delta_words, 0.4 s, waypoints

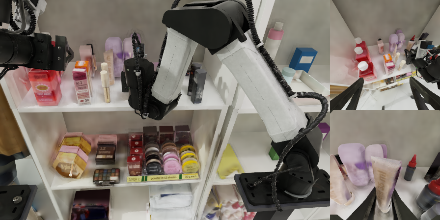R -66 363 682, -10 7 99, 100 1 10, 29. L -249 229 496, 13 44 89, 99 0 -15, 94. Camera 420, 3 61 79, 100 -5 0

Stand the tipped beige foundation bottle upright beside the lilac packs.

R right 2 near 2 tipaway 0 close 6 L up 1 tipright 1
